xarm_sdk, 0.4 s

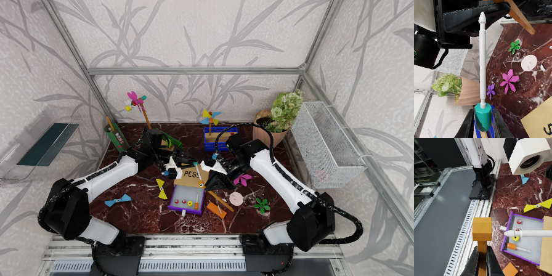R 147 -64 266, -35 80 -48, 93 23 -30, 8. L 262 -2 254, -8 -96 -26, -39 27 -88, 19. Camera -134 -61 878, 65 0 -76, -1 -100 0
right.set_servo_cartesian([146.7, -63.8, 266.4, -147.7, -55.4, 76.3])
right.set_gripper_position(77)
left.set_servo_cartesian([262.0, -2.5, 254.0, -106.7, -23.2, -177.8])
left.set_gripper_position(173)

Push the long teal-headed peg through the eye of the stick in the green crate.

right.set_servo_cartesian([146.6, -63.8, 266.4, -147.4, -55.2, 76.0])
right.set_gripper_position(0)
left.set_servo_cartesian([262.4, -2.7, 256.5, -106.3, -22.7, -178.2])
left.set_gripper_position(0)
